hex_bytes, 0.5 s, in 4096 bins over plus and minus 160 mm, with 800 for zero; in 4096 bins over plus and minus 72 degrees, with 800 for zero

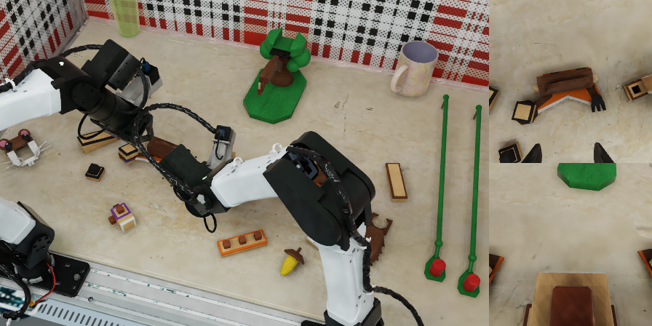R -33 884 708, 20 57 80, 97 -2 -24, 31. L -202 797 744, 29 87 39, 82 -2 -57, 44. Camera 952, 0 77 64, 100 0 0

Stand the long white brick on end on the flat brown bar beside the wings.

8018037FF800804803FFF800800800800800800875
